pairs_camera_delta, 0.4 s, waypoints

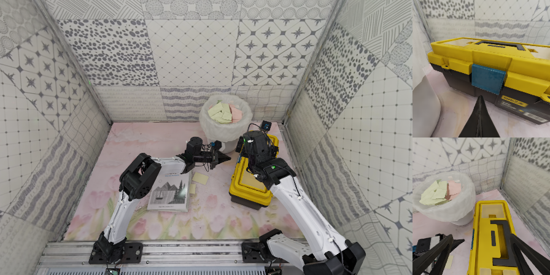R 199 25 735, 22 -32 92, 95 29 -13, 93. L 108 104 901, 99 8 14, 3 75 -66, 0. Camera 887, 0 -63 -77

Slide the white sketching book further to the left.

R: position x=+4 y=+23 z=+20 rotation rx=-6.8 ry=+3.7 rz=-2.6 grip=+1 | L: position x=+0 y=-5 z=-4 rotation rx=+0.2 ry=+0.0 rz=-0.4
